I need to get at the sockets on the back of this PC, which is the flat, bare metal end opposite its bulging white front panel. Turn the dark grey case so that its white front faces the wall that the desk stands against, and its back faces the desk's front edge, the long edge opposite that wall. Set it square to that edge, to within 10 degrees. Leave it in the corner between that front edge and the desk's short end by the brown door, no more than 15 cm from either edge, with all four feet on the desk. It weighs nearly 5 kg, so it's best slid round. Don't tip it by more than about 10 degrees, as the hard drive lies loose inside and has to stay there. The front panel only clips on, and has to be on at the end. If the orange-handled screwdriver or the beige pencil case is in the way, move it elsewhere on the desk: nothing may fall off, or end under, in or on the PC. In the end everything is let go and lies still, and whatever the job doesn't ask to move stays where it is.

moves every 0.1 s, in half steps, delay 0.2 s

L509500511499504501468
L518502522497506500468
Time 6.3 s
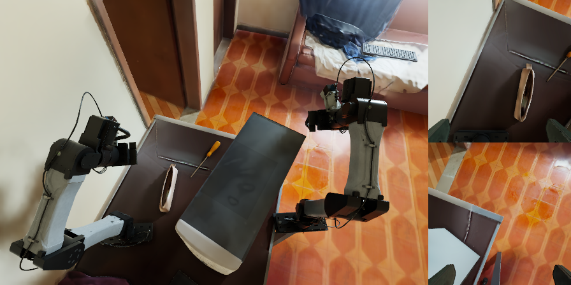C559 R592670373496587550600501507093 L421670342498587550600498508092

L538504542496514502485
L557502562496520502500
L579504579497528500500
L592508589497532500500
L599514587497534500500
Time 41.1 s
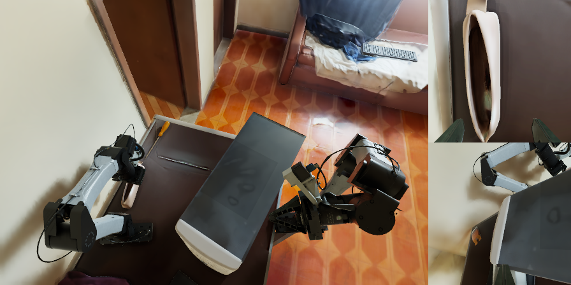C559 R528637280406534496522568570000 L415725343494599510598508483066

R510540439496498510500 L524422506526492510500
R506530460498500509500 L518432510523490507500
R505534464499504507500 L515434508524490503500
R506544460500504508500 L516430503526490502500
R510554450503502508500 L523420502530490500500
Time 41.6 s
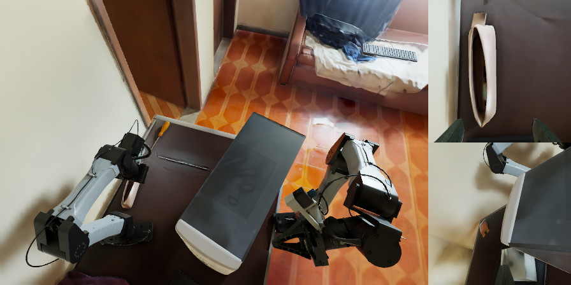C559 R530644267405530490514570569000 L420716342489598519598514485066

R507544466505504507500 L517432505527490500500
R503548470505506507500 L514434502525488499500
R501558469505508507500 L514430499525490496500
R504572463507508507500 L518418500531490493500
R504554474507508507500 L513430501527490494500
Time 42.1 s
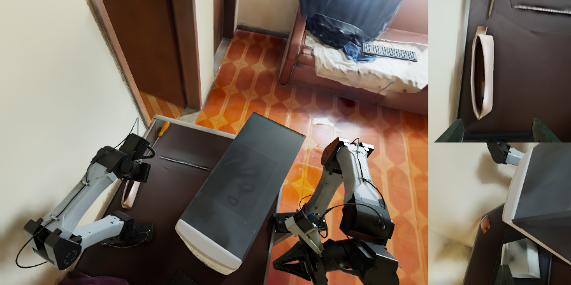C559 R531655257404527488511569571000 L425705341489595530598515488066

R502558480509508505500 L511430499525488490500
R499562486507510507500 L511428499523488489500
R499578483510510507500 L514416499528490484500
R501564487510508507500 L510430501523490486500
R498562496510510507500 L508432500522490485500
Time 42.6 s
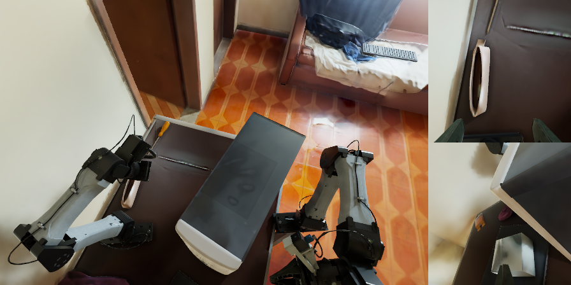C559 R531668251404527492512566574000 L429694340493591541599512491066

R497566500509510508500 L507428498519492485500
R494582500513512506500 L510418498520492481500
R497564503512510505500 L506432500518492484500
R496562510512510505500 L506434503516492482500
R492566517510512507500 L504430504513494482500
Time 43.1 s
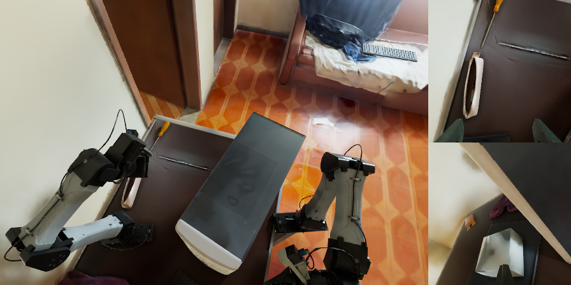C559 R530683249404526497514561578000 L432682339501586551600502495066

R491582522516514506500 L507418507516494479500
R493564520514512505500 L507436504510496482500
R490560529512514505500 L506442508509498484500
R486560536510514507500 L506440514506498484500
R485576543513516506500 L505430518508500483500
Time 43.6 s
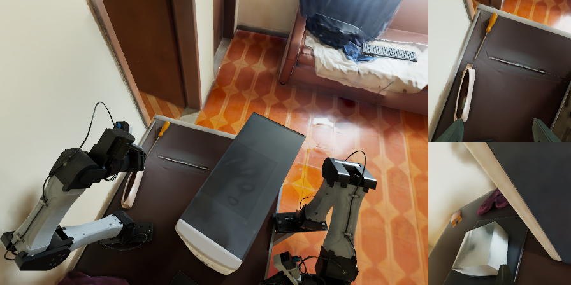C559 R529699249403526502517555582000 L433669341510580559599490497066

R489560539514514505500 L505442512506502487500
R490558544517514505500 L503452511507504490500
R488558549514514505500 L501456514505504491500
R489570557519514503500 L498452517507504493500
R493554550519512503500 L501460511505506494500
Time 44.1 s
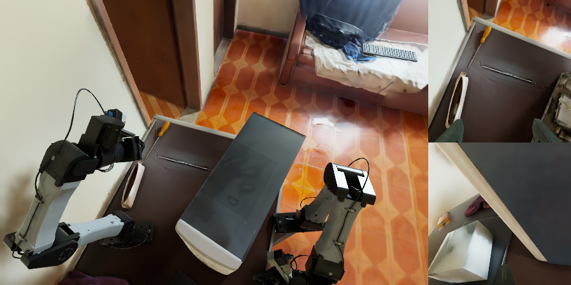C559 R527713255404525510522553582000 L434658345515576563598481499066

R495544547520512502500 L500466508505506494500
R494536543516510503500 L500472508504506496500
R494536543513510504500 L499474507506506497500
R495532541516508503500 L499474504506506497500
R497522533516508503500 L499478501506506497500
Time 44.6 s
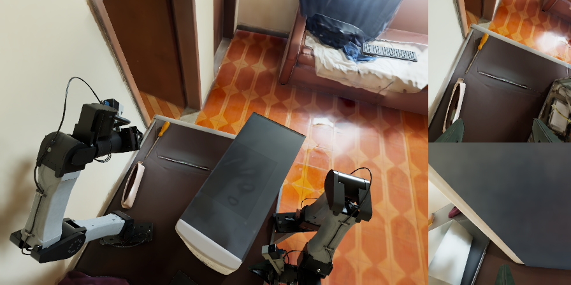C559 R525724262404525516526549583000 L434654349518575563598478499066

R499518531517506502500 L500482500504504498500
R499514528513506504500 L503486497
R497514530511506502500 L503486497
R499514528513506501500 L501486496
R498512526511506502500 L500486497
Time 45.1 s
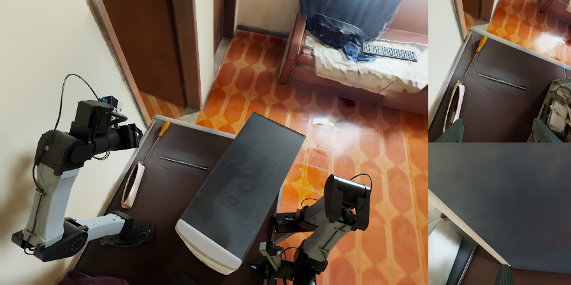C559 R525728265405524518527546584000 L433653350519575564597478498066

R500512524509506502500 L501490496
R498512526511506502500 L501496496
R498508523509506502500
R501504520510504501500
R501502517509504502500
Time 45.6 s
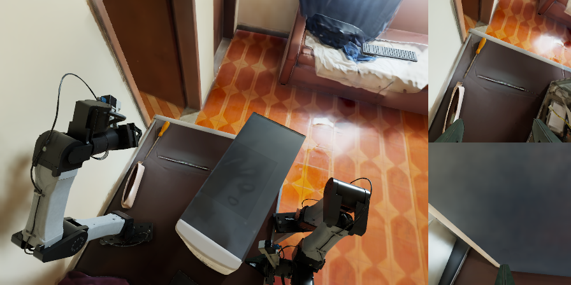C559 R524730267405524519528545585000 L433651350519574565597477497066

R501502517509504502500
R501502514509504502500
R501502517509504502500
R501498514506504503500
R500498508
